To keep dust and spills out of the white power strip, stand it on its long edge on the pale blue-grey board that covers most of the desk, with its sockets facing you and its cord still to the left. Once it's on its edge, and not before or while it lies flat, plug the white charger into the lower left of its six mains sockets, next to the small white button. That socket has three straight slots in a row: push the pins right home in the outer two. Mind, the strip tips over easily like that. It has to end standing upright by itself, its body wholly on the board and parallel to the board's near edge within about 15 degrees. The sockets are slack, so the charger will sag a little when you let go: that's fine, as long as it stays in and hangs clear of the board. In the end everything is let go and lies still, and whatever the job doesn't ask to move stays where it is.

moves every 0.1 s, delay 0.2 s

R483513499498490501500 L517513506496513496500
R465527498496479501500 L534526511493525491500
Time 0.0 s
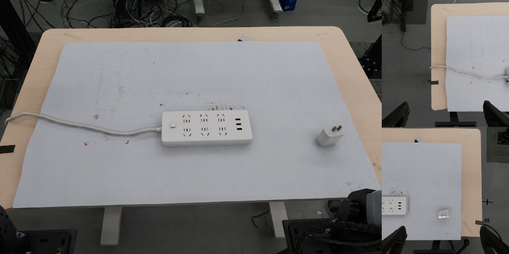C558 R583565343499589546600499505093 L404562333497587549600500505093

R451537498495471502500 L548538515490535487500
R444536499498466504500 L556543517490540484500
R445532501500466505500 L559540518493541482500
R444531502501465506500 L559537518496541480500
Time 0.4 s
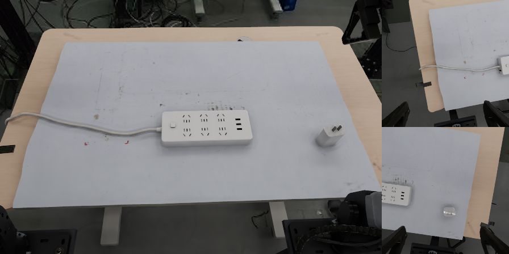C558 R573576342491592537597500524093 L412571336514591540598492485093

R443531502502465506500 L560535518497539478500
R442533502501465507500 L560535517498538476500
R442536503500465507500 L561534516499536474500
R441537503499465508500 L560533515500534473500
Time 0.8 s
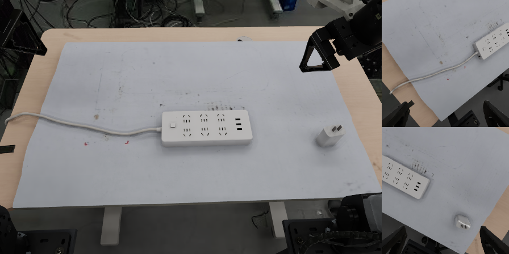C558 R557588340476593528583505555093 L429584342542588520582472451093

R441538502499466508500 L560532514501531471500
R441537500499466509500 L560531514501529470500
R441536500499466510500 L560530514501526469500
R441537499499466511500 L559528515502523468500
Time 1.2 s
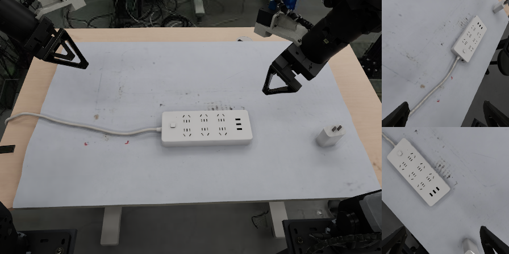C558 R540601340465593513559511580093 L446598348565576500554454429093

R441537497498466511500 L558524517503519467500
R441537495498467512500 L558521518503516466500
R441536495497467512500 L541509512503510474500
R439533498498468513500 L524497506502505482500
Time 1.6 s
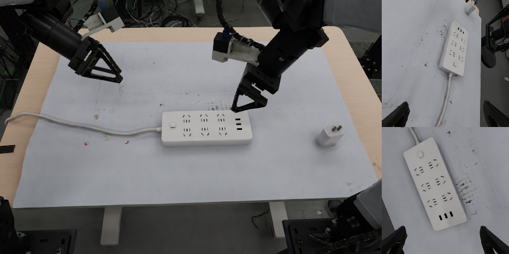C558 R524615340458591496529517594093 L463612353580557480522442421093

R455517501500477512500 L510487501501501488500
R472504499500486510500 L505485502501500491500
R487493498500493508500 L503488500499499494500
R491491499499496506500 L502490499497499495500
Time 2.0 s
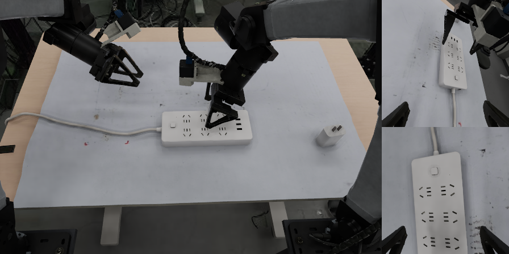C558 R509627339456588481501521598093 L471616355585546475507443418093

R493492498499498505500 L501493499497499496500
R494493497498498504500 L501495499498499497500
R496495497498499503500
R498496498
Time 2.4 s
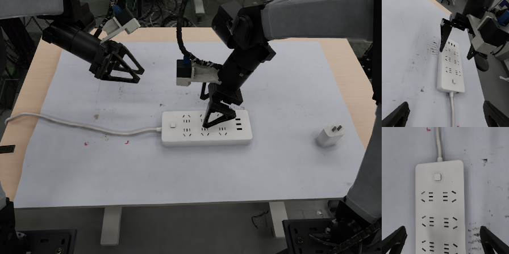C558 R507626339454586481496520598093 L471613355587542476505443418093

R499498498 L499502498
R500500498 L499502498
L499503499
L499503499
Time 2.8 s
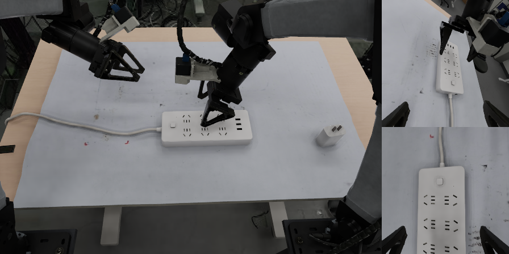C558 R506625339451585480495520598093 L472613355588541476504443418093

L499502499
L500503499
L500502499
L500502499
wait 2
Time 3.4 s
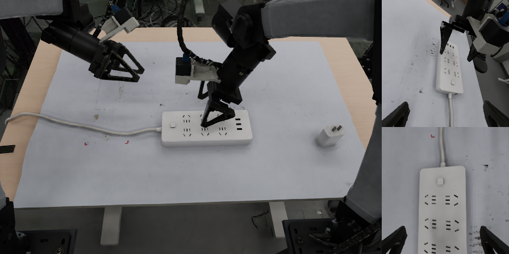C558 R506625339451585479495521598093 L471613355588541476505442419093

R502507499499500500500
R504514497498499500500
R506521495497499500500
R508527492496499499500
R508525488496499499500
R505519486
R502512488500499501500
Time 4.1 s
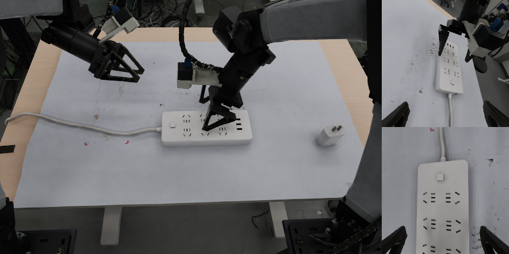C558 R508629338452585477495523597093 L471613355588541476505442419093

R501509491
R500509496508500502500
R499509497514500502500
R499511499520500502500
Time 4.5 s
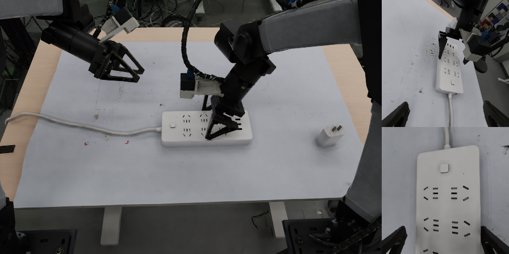C558 R509634335453585476495524597093 L471613355588541476505442419093

R499510503524500501500
R499508504518500501500
R499505505511501500500
R500502504506501499500
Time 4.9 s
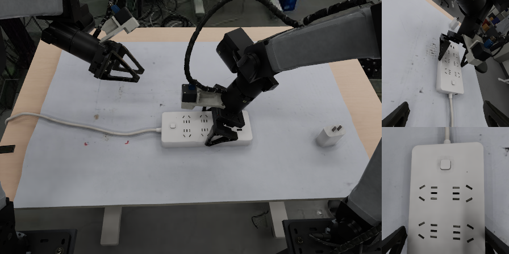C558 R509637334450586490493508599093 L471613355588541476505442419093

R501501503505501499500
R502501501504501499483
R502501500503501499483
R502500500503501499490
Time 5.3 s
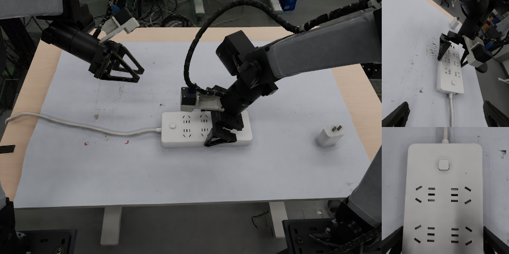C558 R508638335450586494493503600090 L471613355588541476505442419093

R502500501502501499490
R501501501501501499490
R499490503508501499490
R498479505516501500490
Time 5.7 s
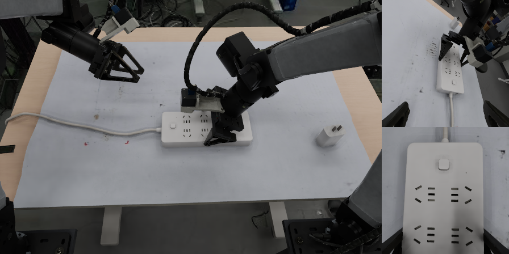C558 R509638335450586496493501600087 L471613355588541476505442419093

R496474508523500500490
R493472512526500502490
R488474519529500505490
R486476522530500507490
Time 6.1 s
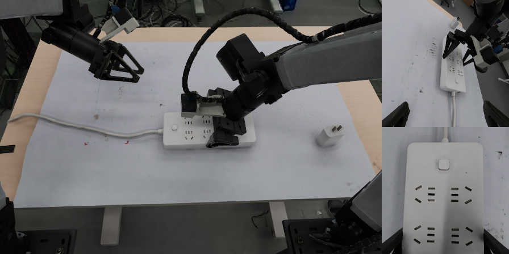C558 R510635333454588506493489599087 L471613355588541476505442419093

R485476525531500508490
R484475529533500508490
R485474532534500508490
R486473533536500507490
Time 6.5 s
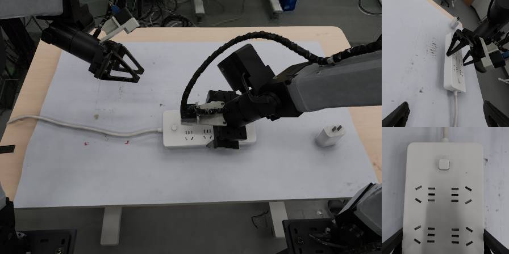C558 R510633333453585525492467594087 L471613355588541476505442419093

R487472535536500507490
R488471536537500507490
R490471537538501507490 L511504494500501500466
R490471536538501507490 L522508489500501500466
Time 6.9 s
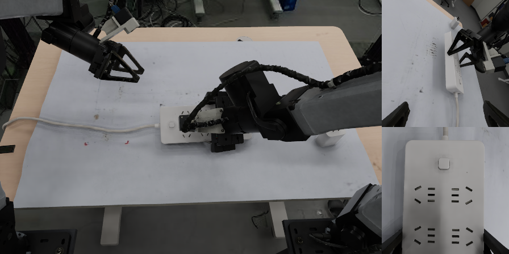C558 R508632336450575544491445583087 L471613355588541476505442419093

R489473531530501506490 L519505491500500500482
R490474526521501505490 L523499494503500499500
R492476521515501505490 L521491500506499498500
R492478517512501505490 L520490500507499498500
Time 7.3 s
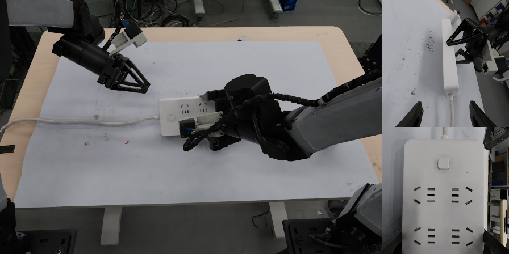C558 R507631341448561560491426567086 L476620350587541472505437422060

R491479515510500506490 L515487503506498497500
R490479515509500506490 L515488504506499497500
R490480513508500506490 L514488504506499497500
R490480512508500506490 L513487503506499497500
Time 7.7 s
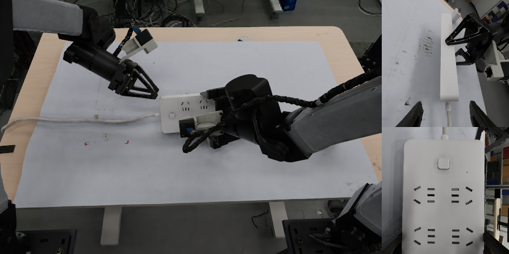C558 R508630343449559563490423564086 L481622349586542472506438422060

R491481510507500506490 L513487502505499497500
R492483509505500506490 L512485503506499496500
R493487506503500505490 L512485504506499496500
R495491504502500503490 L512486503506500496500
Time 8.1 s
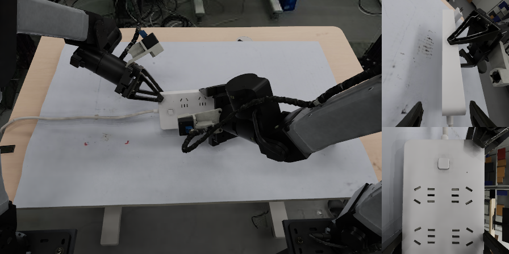C558 R507628344448555566492420560086 L484624348586543473507438422060

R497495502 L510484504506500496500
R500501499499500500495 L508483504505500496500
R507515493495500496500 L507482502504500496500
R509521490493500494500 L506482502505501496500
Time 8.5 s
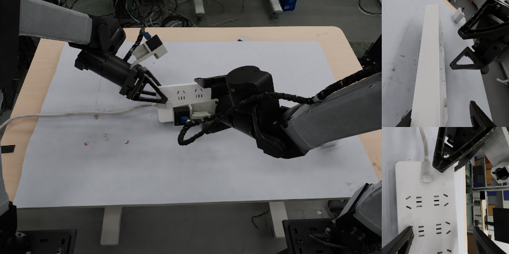C558 R503621348444545569498416554076 L486625348586543474507439421060

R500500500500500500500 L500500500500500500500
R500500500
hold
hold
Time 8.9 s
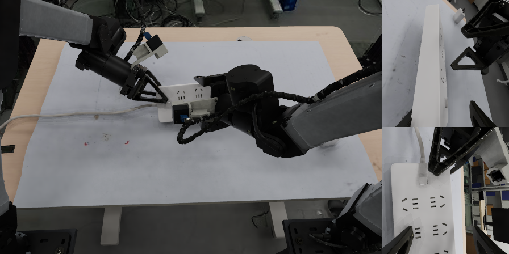C558 R503620348444545570499415553076 L486625349586543474508438422060

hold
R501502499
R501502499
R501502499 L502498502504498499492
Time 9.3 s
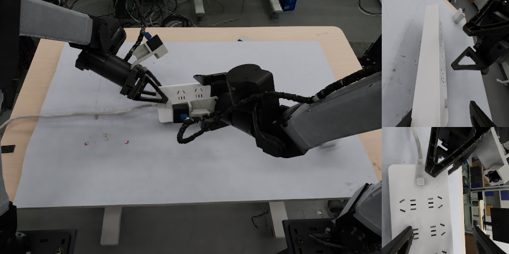C558 R502620348443544570499415553076 L486625349586543474508438422060

R501502499 L503497505507495498492
R501502499 L505494507511493498483
R501502499 L508487513515492497487
R501502499 L508483516514494496467
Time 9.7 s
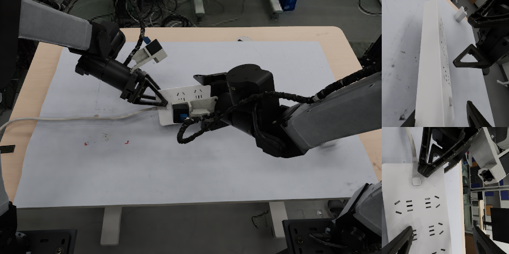C558 R502620348443544570499415553076 L485628347587544476510438422049

R501502499 L507483517512496496474
R501502499 L506486515509498497485
L504491512509499498488
L503491511509499498488
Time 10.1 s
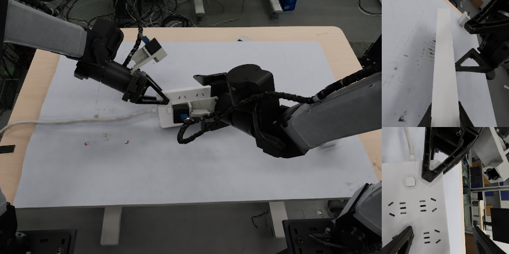C558 R502620348443544570499415553076 L487626348588544483514441420026

L503491511509499498488
L503492510509500498490
L502492509508500497490
L502493507506501497490
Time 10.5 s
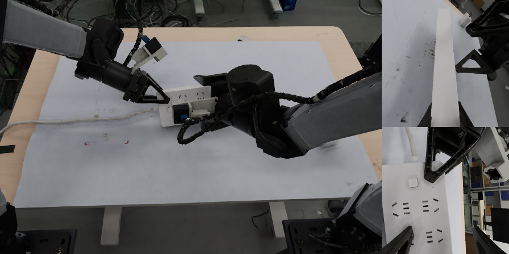C558 R503620348443544570499415553076 L487626348588545485515443419026

L501493504504501497490
L501494501502501498490
L501494501
L501495500
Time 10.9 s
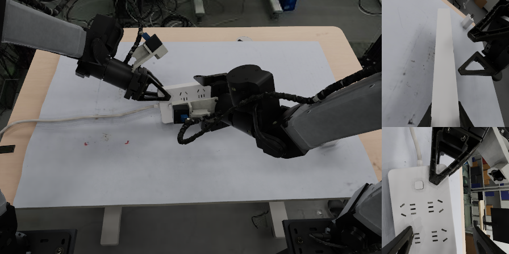C558 R503620348443544570499415553076 L487625350588546487515447417026

L501495499
L501495499
L501495499
L501495499
L501495499
L501496499
L501496499
L501496499
L501497499
L501497499
L501498499
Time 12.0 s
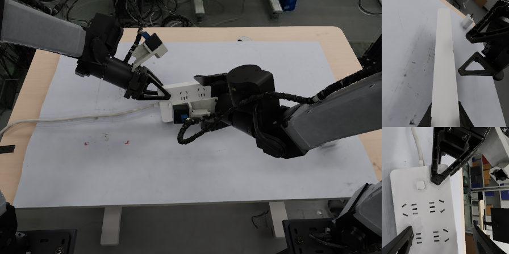C558 R503620348443544570499415553076 L487625351588546488515448416026

L501498499
hold
hold
hold
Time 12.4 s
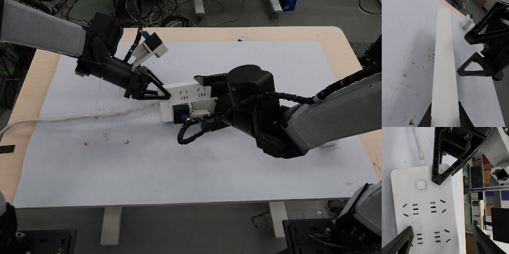C558 R503620348443544570499415553076 L487624351588545487515448416026

hold
hold
hold
R507501491498500498517
R513501481496500497517
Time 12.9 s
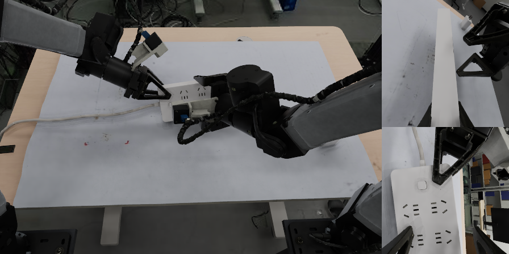C558 R503620348443544570499415553076 L487624350589545487514448416026

R519500473495501496510 L499498496504502501490
R520497471495501496500 L498495492508504502490
R533500473496501497500 L497494488511506503490
R548504475496501498500 L496495485513507504490
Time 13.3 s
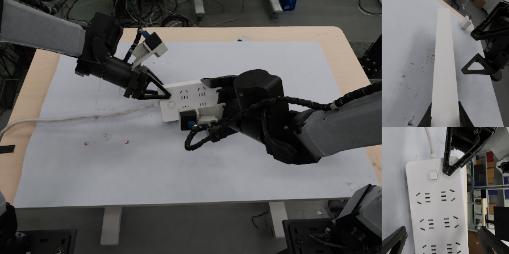C558 R507620343445548569497417555093 L487623350589544487514448416026

R559506476494504498500 L495501481513507506490
R559503478492506499500 L494507480512507507490
R555503476485512502500 L493513480514505509490
R556509473477518503500 L493516482516503509490
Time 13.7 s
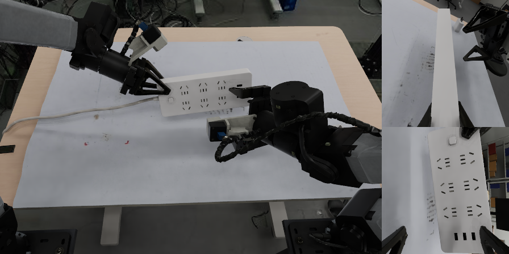C558 R524619336450549571501418557093 L488616347589545487507460409026

R558518469470523506500 L494519484520501508490
R560521466466527510500 L496519488524500507490
R559515467467529516500 L497519493527499507490
R557510466469529521500 L498518497529498506490
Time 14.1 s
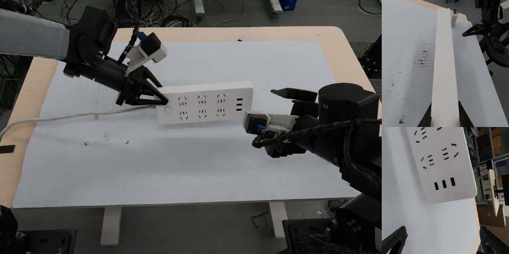C558 R544616332464555575520426564093 L487616340587549490504473404026

R553507465473529526500 L498516504523497505490
R546504464478527530500 L498513510517497505490
R538500467485525534500 L497512515511496505490
R533496472492523536500 L496512513509496505490
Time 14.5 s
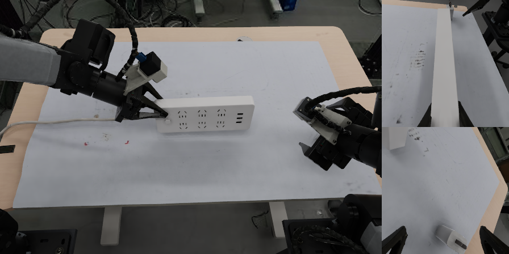C558 R570620325485570570561451562093 L487618335586551497502491400026

R519501495499522538500 L496512510507496505490
R509505518506522537500 L496512509506497505490
R497499525510512524500 L496512507504497504490
R499495519509508514500 L497510505503498503490
